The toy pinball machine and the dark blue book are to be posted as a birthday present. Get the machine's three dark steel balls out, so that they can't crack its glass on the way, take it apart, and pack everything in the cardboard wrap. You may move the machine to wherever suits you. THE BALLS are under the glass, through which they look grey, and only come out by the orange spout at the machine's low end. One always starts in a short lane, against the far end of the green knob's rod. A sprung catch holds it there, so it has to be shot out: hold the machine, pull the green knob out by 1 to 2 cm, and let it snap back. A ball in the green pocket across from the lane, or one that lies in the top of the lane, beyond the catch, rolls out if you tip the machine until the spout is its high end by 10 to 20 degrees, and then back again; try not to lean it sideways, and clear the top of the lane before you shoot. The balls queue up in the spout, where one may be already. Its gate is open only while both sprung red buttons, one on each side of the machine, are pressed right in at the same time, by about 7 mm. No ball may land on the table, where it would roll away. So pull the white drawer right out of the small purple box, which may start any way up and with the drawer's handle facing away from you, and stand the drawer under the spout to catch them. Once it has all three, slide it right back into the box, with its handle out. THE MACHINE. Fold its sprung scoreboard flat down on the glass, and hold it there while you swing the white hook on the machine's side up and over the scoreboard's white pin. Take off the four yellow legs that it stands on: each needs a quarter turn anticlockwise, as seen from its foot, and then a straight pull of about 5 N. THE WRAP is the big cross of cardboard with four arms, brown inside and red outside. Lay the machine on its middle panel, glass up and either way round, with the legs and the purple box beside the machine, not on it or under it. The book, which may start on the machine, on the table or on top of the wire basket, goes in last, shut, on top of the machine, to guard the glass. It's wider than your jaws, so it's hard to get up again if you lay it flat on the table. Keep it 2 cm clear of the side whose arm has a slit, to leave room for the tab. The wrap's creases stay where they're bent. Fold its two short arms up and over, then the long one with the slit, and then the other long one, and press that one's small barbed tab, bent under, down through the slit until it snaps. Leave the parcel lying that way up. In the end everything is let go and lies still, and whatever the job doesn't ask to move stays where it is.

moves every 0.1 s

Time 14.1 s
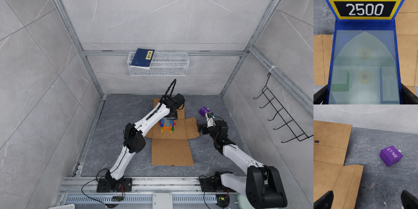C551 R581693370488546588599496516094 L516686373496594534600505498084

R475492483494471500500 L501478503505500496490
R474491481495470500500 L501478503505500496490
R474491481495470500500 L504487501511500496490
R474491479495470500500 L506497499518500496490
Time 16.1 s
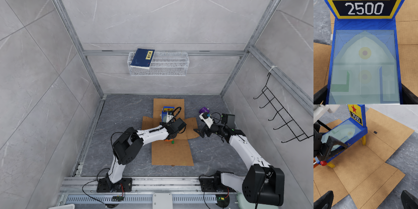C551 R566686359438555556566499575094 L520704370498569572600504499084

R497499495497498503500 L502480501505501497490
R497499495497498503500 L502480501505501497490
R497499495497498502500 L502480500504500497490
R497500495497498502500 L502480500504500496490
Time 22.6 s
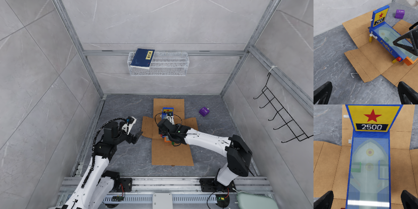C551 R518691361495569572600501506094 L468675346555548568577502436094

R507505508505508497500 L508509496496505498500
R506504509505507497500 L507509497496505498500
R505503510506506498500 L507509497496505498500
R503501510506506499500 L507509497496505498500
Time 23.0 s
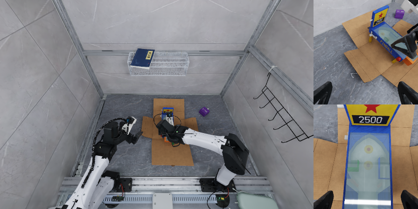C551 R518695361498570571600499503094 L468675346556548568577502436094

R503498510507506499500 L507509497496505498500
R503496509507506499500 L507509497496505498500
R504493509507505500500 L507509497496505498500
R504492509507505500500 L507509497496505498500
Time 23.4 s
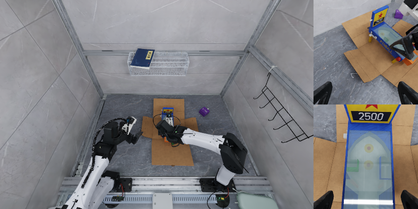C551 R518697361499571571600498503094 L469675346556548567576501435094

R504491508507505500500 L507509497496505498500
R504491508507505500500 L506508497496504499500
R504491508507505500500 L504506498497503499500
R504491508507505500500 L502502499
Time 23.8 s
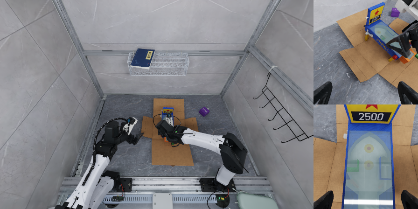C551 R518697361499570571600498503094 L470677345559550564574499433094

R504491508507505500500
R504491508507505500500
R503492507506504500500
R503494506505503500500
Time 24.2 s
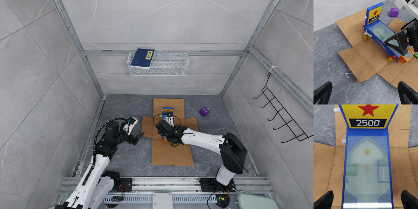C551 R518695363501568574600499500094 L470677345560550563573498432094

R502496504503502500500
R502498502
R502499502
R502499501
R502499501
R502499501
R502499501
R502499501
R502499501
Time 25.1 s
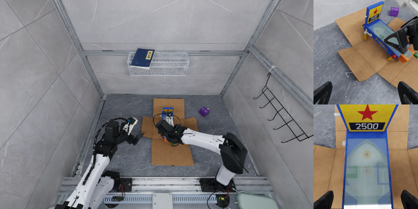C551 R518695363501567574600499499094 L470678345559550563574498432094

hold
hold
hold
hold
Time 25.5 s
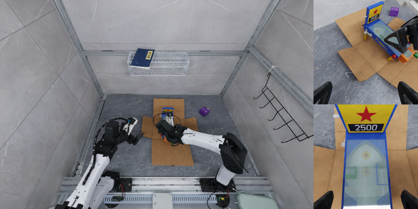C551 R519694363502566575600499499094 L470678345559550563574498432094

R500508504501500500500
R500516508501499501500
R500522511
R501526510
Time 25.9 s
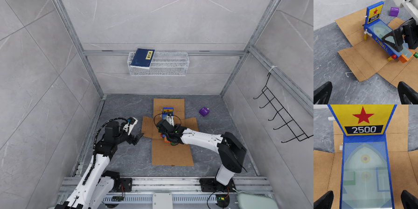C551 R519697366502564576600501497094 L470678345559550563574498432094

R498522509499498500500
R497515504499497500500
R497513503499497500500
R496514502498496500500
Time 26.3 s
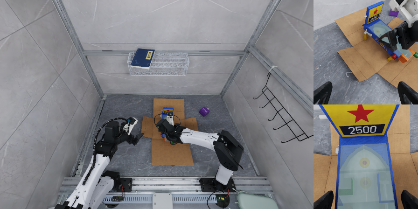C551 R519699369502563578600502496094 L470678345559550563574498432094

R497516502497496499500
R498518502497496498500
R498518501497496498500
R497517501497496499500
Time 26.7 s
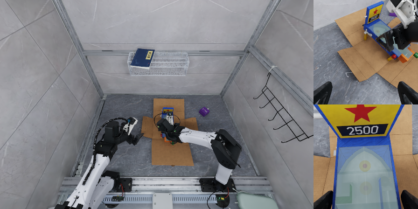C551 R519701371502563578600501496094 L470678345559550563574498432094

R498515499496496499500
R498512497496496499500
R498511496497496499500
R497510495497496499500
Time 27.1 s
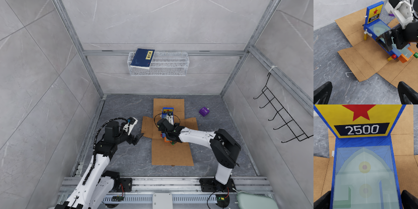C551 R519702372502563578600502496094 L470678345559550563574498432094

R497511495497496499500
R498511495496497499500
R498511494496497499500
R498511494496497499500
R498511494496496498500
R498511494496496498500
R498511494496496498500
R498511494496497499500
R498511494496497499500
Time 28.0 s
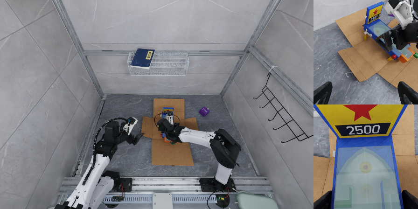C551 R519702372501563578600502496094 L470678345560550563574498432094

R499510495497497498500
R499510495497497498500
R499510495497497498500
R499510495497497499500
R499510495497497499500
R499509495497498499500
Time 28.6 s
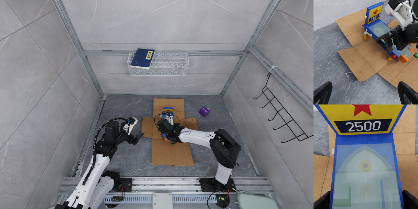C551 R519703372501563577600502497094 L470678345560550563574498432094

R498507496498498499500
R498507497498498499500
R498507497498498499500
R498507497498498499500
R498506497498498499500
R498506497498498499500
R499505497
R499505497
R499504497
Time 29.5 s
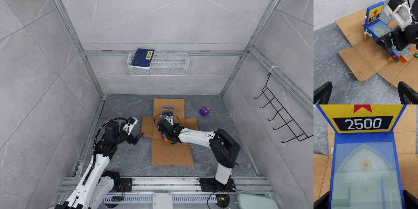C551 R519704372502564577600501497094 L470678345560550563574498432094

R499504497498498499475 L510500492505502507460
R499504497498498499475 L520499485509504514460
R499491497498498499487 L527499479513505519465
R499477497498498499487 L523501480514503522486
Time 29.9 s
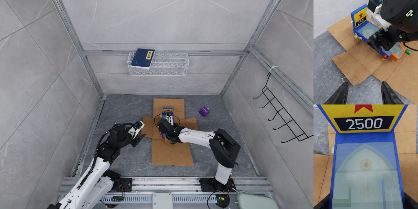C551 R519704372501564577600501497084 L480676339561550561565512425044

R499463497498497499487 L515505487513499522493
R500450497499497500490 L510506492512496522500
R500443498501497502490 L505504497511495519500
R504436500504491504490 L508500497513495519500
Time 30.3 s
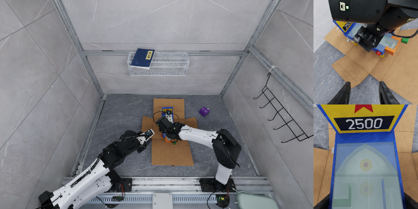C551 R519700370502570572600496501084 L487676332556553564556533424041

R507432502506486505490 L513499496515497521500
R510436503507481506490 L519499493516499523500
R511444502507478505490 L519498494518499523500
R509454499507475504490 L518496497519498523500
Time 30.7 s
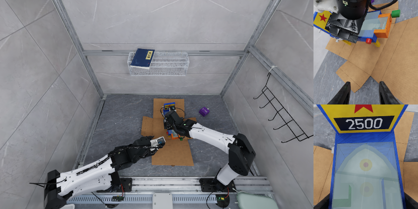C551 R525689369491571570599497516084 L498678327549557566539554425041

R503458500507473505490 L518495497519498522500
R500455500508472507490 L520492499520498522500
R497450501509471509490 L520492498520499522500
R493452502510478509490 L520494498520500523500
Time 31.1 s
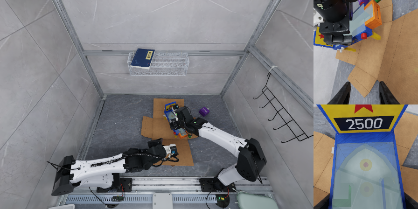C551 R530686369476574563593498537084 L508677324542555572520572434041

R489457501511484509490 L521494498519500523500
R486464500510490508490 L522494499519501523500
R486466500509493508490 L523495499519501523500
R489465502510495508490 L523495499520502524500
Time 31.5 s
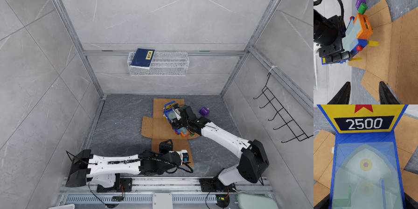C551 R530685368471573561590499544084 L518676322537551578502583444041

R489465503510496508490 L523496499520503524500
R490464503510496508490 L524495499520503525500
R490464503510497509490 L525495500519503525500
R490464503510497509490 L527494500519503524500
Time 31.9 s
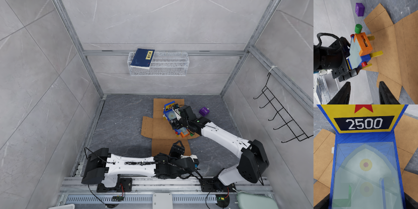C551 R530685368471574561589498545084 L531675321532545583477589460041

R490464504510497509490 L527495501519504525500
R490464504510497509490 L527496502520504526500
R490464504510497509490 L528496502520504526500
R490464504510498509490 L523499511517503520500
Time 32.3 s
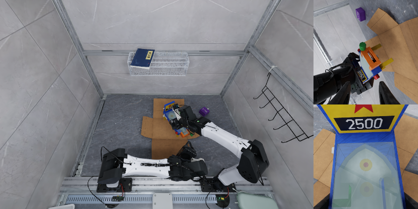C551 R530685368470574561589499545084 L541675321529540587456586475041

R491464504510498508490 L516501518513501513500
R491466504510498508490 L510502522510499508500
R491468505509498508490 L506500520507498505500
R491469505509498507490 L504501517506498503500
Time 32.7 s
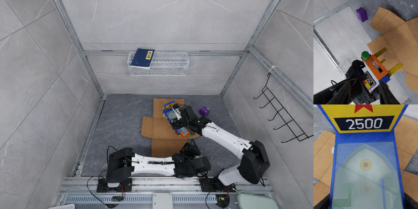C551 R529684368469573561589499546084 L546677326528536589445582484041

R491470505509498507490 L503501514504498501500
R491469505509498507490 L503503512503498500500
R491469505509498507490 L502506511
R491470505509498507490 L503507510
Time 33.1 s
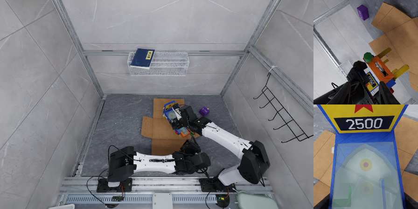C551 R529684368469573561589499546084 L547676329527534590444582486041

R491470505509498507490 L503506509
R491469505509498508490 L502506509
R491470505509498508490 L502505508
R491470505509498508490 L501504506
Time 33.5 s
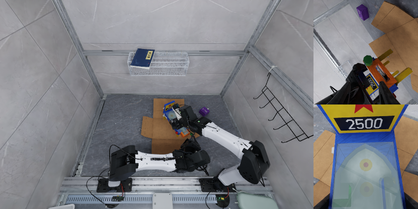C551 R529684368469573561589499546084 L548677332527534590444581486041

R491469505509499507490 L501504504
R492469505509499507490 L500504502
R492469505509499507490 L500504501
R492469505509499507490 L499504501
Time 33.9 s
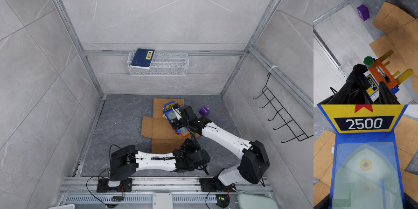C551 R529684368469573561589499546084 L548677332527534590444582486041

R492469505509499507490 L499504501
R492469505509499507490 L499504501
R492471505509499507490 L499504501
R492477506508499506490 L499504501
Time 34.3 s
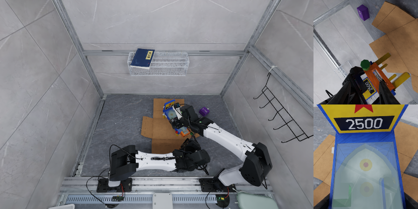C551 R529680368467570563588500547084 L549677332527534590444582486041

R493484507505499504490 L499504501
R495491506503499503490 L499503501
R496492505503499502490 L498502501
R496492505503500502490 L497500501
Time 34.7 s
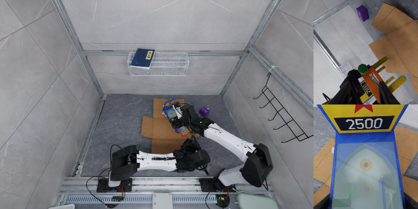C551 R528678368465568565588500547084 L549678333527534590444582486041

R496492505503500502490 L497500501
R496492505502500502490 L497500501
R496493505502500502490 L497500501
R496492505503500502490 L497500501
R496492505503500502490 L497500501
R496493505502500502490 L497500501
R496492505502500502490 L497500501
R496492505502500502490 L497500501
R496492505503500502490 L497500501
R496493505503500502490 L497500501
R496493505502500502490 L497501501
R496493505502500502490 L498501500
R496493505502500502490 L498501500
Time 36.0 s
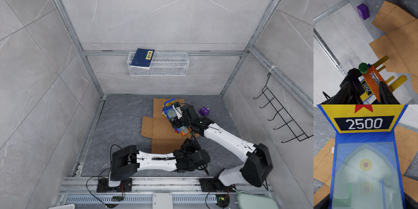C551 R528678368465568565588500547084 L549678333526533591444582486041

R496493505502500502490 L499502500
R496493505502500502490 L499502500
R496494505502500502490 L499502500
R497496504 L499502500
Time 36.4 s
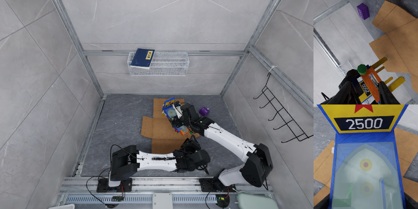C551 R528676369465567566588500547084 L549678333526533591444582486041

R497499503 L499502500
R498500502 L499502500
R498500502 L499502500
R498500502 L502503506499500499500
R498500502 L504505512498500497500
R498500502 L507506518497500496500
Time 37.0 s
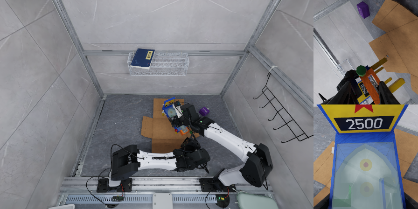C551 R528676369464566566588501547084 L548678334525533591446583485041

R498501502 L510507519497500495500
R499502501 L514505517496502494500
R499502501 L517501516496503493500
R499503500 L514499511496503495500
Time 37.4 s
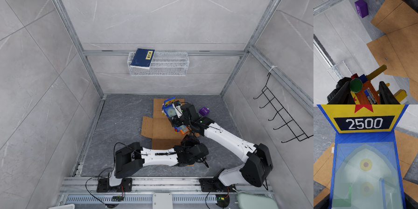C551 R527675369464565567588500547084 L550682342524535591449584482041

R499503500 L511497506498503496500
R499503500 L510495499498503496460
R499503500 L510495498499504497460
R501502500 L506501497498503500483
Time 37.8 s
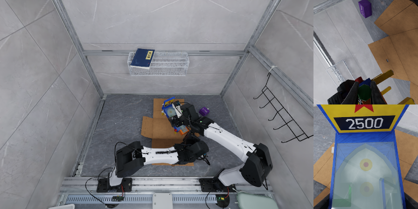C551 R527675369464566566588501547084 L551680343525534591452586481017

R501502501 L505502497498503501484
R501502501 L505502496498504501484
R501502501 L505502496498504501490
R501502501 L508503492498503501490
R501502501 L510503488498503501490
R501502501 L512503485498503501490
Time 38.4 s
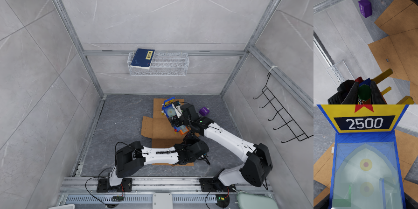C551 R527675369463566566588501548084 L551680343524533591453586481017

R501502501 L514504482498503501490
R502502501 L516504478498504501490
R501501501 L516504477498504501490
L514504481498504501490
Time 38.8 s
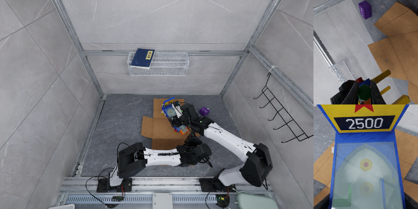C551 R527676369463566566588500548084 L553681341524533591453586481017

L512503485498504501490
R501501501 L510502488498504501524
L510502488498504501524
L510502488498505501519
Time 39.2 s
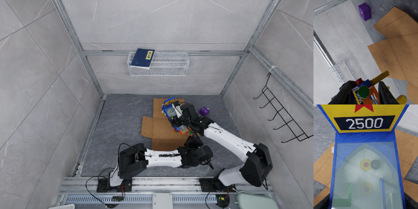C551 R527676369464566566588501548084 L554681339524533591453586481039

L508501491498504501500
L506499495498503500500
L505499496498503501500
L503496487498503501500
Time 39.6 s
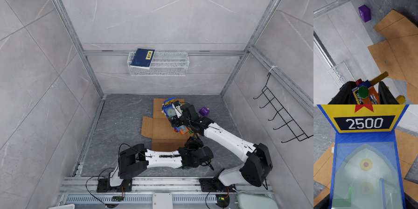C551 R527676369464566566588501547084 L554682338525534591452586481040

L501493481498503501500
L499491477498503500500
L498489481
L495485485
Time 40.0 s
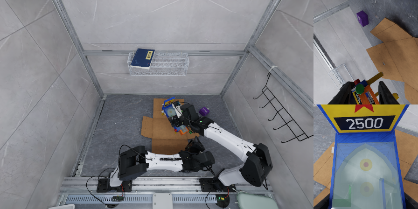C551 R527676369464566566588501547084 L555684332527536590451585481040

L493483488
L492481488
L493479487
L492478487
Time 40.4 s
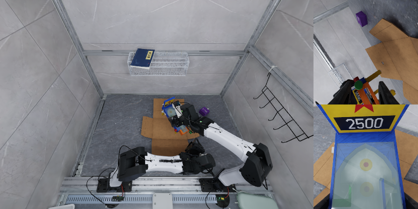C551 R527676369464566566588501547084 L555683330526536590450585481040

L492478488
L492479488
L493480491
L494481494
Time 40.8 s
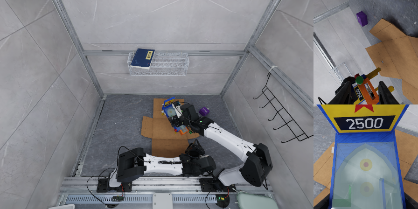C551 R527676369464566566588501547084 L554682328526536590450585481040

L494482496
L495482496
L495482496
L495482496
L495482496
L495481496
L495482496
L495482496
L495482496
L495482496
L495482496
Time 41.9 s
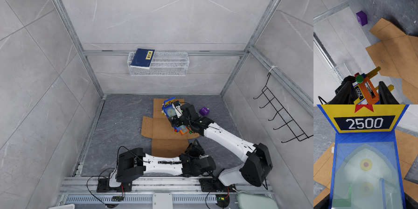C551 R527676369464566566588501547084 L553681327526536590451585481040

L496483497
L498490498
L500498499
L501502499
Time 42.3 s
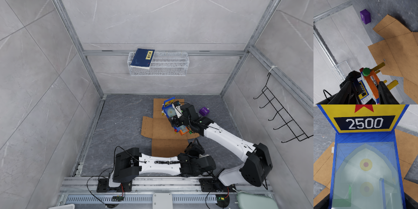C551 R527676369464566566588501547084 L552677327527535590452586481040

L501502499
L502502500
L502502500
L502501500
L502502500
L502501500
L502501500
L502501500
L495497487499500500461
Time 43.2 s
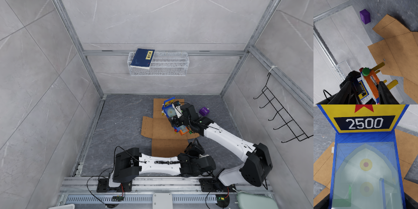C551 R527676369464566566588501547084 L552678327527535590452586481040

L488492475498499498461
L484488469498499497484
R500498501495500497490 L475487481494496491500
R500496501489499494490 L466492499490493486500
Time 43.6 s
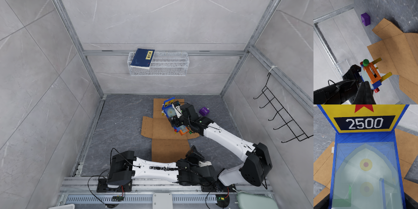C551 R527676370465567565588501547084 L548673317530536588457588478000

R499493501484499491490 L460499510487491484500
R500489498481499490490 L459508514485491483500
R504492493478499488490 L464513514484492483500
R508499488475499486490 L467517512483493482500
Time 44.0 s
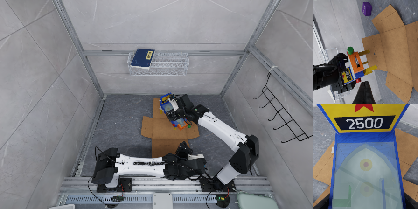C551 R523671374469575558588500548084 L536670321528540587475591466000

R511505484473499485490 L469517512482494482500
R513508480471499484490 L470517512482494481500
R515509477477499487490 L472516512482494480500
R516509474482499491490 L474516512482494480500
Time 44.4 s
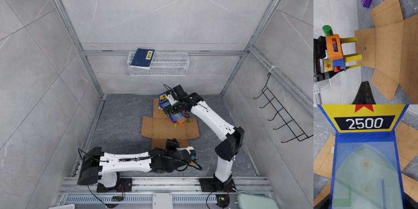C551 R521670377476586545588500548084 L524672326528547583496587452000

R518510472486499493490 L476517512483495479500
R515506477489500495490 L478517513483495479500
R512503482491500496490 L479518514483496478500
R511501484492500497490 L482517514483496478500
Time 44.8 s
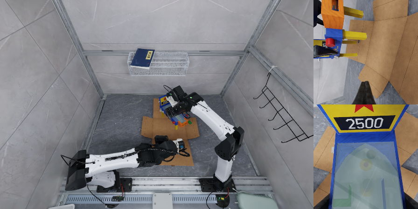C551 R523672374479590539588500548084 L512674332530553579518578440000

R511503484498500500490 L483517514483497477500
R510505484505500504490 L485517514483497477500
R510505484510500507490 L486517515483498477500
R507494487516500510490 L488517516484498477500
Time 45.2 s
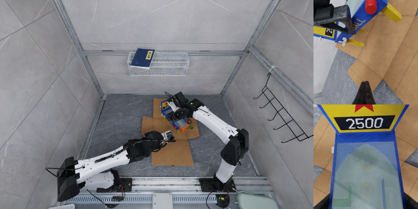C551 R527680369479589540588500548084 L501678339534559573542560432000

R502482497521500514490 L489518517484499476500
R499479503524500515490 L490518517484499476500
R497481504524500515490 L490517518485500475500
R496483504524500514490 L492516518486500475500
